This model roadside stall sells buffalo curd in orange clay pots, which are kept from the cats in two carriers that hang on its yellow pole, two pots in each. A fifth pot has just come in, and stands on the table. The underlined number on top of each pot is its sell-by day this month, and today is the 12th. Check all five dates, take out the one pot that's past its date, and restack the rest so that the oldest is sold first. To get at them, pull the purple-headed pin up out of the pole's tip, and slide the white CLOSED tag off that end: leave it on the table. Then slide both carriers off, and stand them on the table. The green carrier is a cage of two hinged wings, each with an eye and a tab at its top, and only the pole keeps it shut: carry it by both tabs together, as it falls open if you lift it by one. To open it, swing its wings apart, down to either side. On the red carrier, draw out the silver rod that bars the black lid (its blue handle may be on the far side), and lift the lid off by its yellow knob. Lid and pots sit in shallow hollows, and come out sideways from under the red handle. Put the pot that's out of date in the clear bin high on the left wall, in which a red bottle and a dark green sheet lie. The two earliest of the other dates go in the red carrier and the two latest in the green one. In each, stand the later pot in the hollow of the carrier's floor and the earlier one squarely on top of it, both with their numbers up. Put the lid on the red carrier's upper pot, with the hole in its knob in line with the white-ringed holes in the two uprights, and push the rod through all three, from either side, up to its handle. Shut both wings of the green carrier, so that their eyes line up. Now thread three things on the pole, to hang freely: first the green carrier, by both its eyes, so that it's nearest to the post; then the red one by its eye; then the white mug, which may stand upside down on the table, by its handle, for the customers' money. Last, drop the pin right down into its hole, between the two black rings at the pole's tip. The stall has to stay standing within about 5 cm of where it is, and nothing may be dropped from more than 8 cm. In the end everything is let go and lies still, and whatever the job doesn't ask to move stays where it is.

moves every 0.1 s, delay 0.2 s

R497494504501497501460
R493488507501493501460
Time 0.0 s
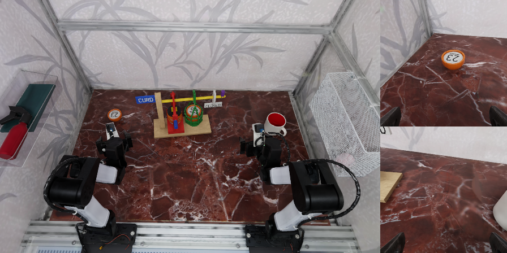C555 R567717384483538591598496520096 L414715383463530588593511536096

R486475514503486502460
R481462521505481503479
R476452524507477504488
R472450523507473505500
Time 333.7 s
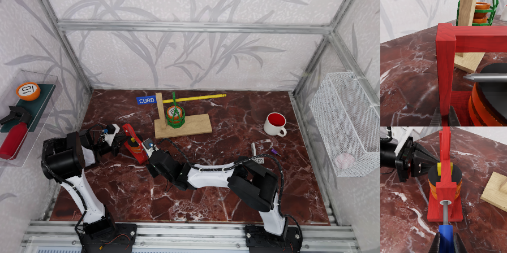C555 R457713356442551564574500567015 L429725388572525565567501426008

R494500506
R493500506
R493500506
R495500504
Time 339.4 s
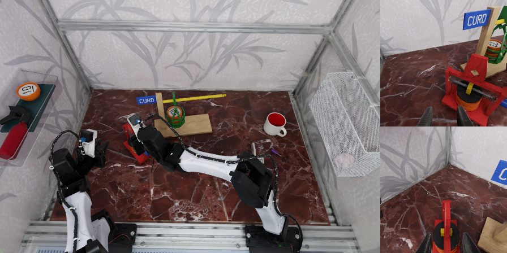C555 R445686369437535569574500568035 L419689359525531592596501473027

L499483489490488500500
L499486489488487499500
L502477488488486500500
L501468487490486501500
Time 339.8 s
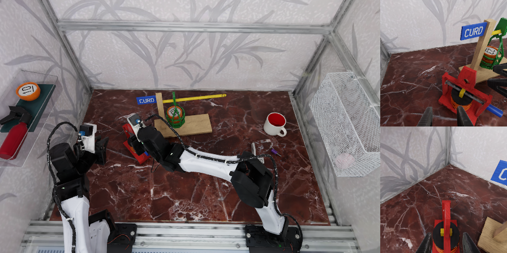C555 R445686369437535569574500568035 L422678356520535591598500479027

L498472486490485502500
L495480486490485501500
L493489489489486501500
L490500492490487501500
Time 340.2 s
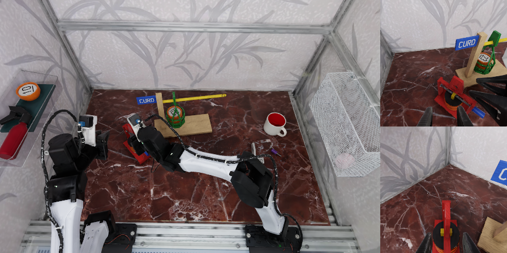C555 R445686369437535569574500568035 L427663353515538591599500484027

L490501493492489502500
L491499493493490502500
L493494494495491503500
L493492495497492503500
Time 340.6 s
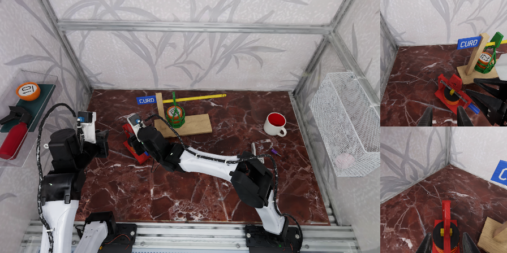C555 R445686369437535569574500568035 L427661351509545589600498491027

L492494495497493503500
L492496495497493503500
L493494496497493502500
L494494497497494502500
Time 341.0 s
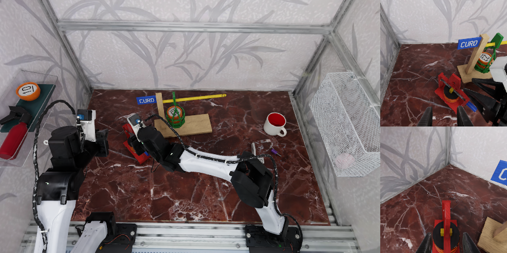C555 R445686369437535569574500568035 L428658350507546589600498493027

L493497497498494503500
L492500498498495503500
L492502498498495503500
L492501498499495503500
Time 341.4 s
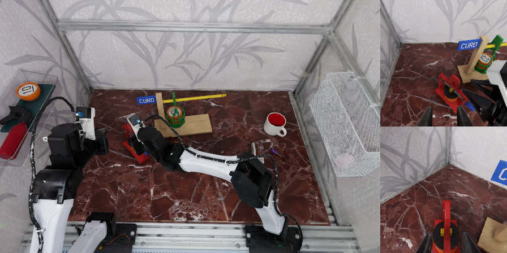C555 R445686369437535569574500568035 L428656350506547588600498495027

L493500499499496503500
L493500499500496503500
L494500499500497502500
L496500499
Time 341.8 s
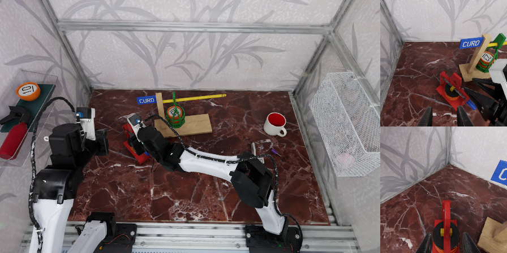C555 R445686369437535569574500568035 L427656349503548588600499497027

L498500499
hold
hold
hold
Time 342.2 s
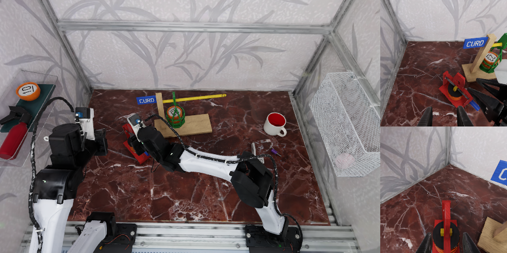C555 R445686369437535569574500568035 L426656349501548588600500499027

hold
R493504507
R487508514
R487507514
R488508515
R490505514
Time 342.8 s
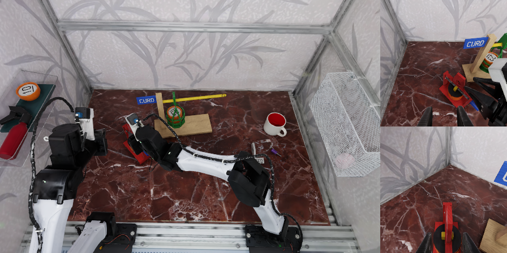C555 R442688371437535569574500567035 L426656349501548588600500499027

R488500513
R490501511
R492502508
R494503507
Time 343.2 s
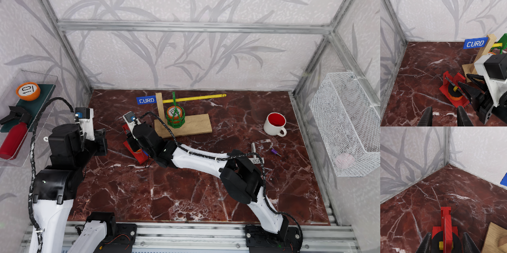C555 R440690375438536570575499566035 L426656349501548588600500499027

R494504506
R494505506
R494506505
R495505505
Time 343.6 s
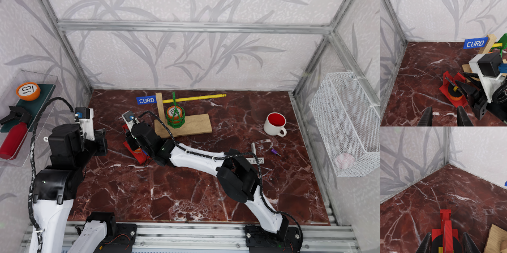C555 R438692377438536570575499566035 L426656349501548588600500499027

R496501504
R496496504501498503500
R496493503501498503500
R496493503501498503500
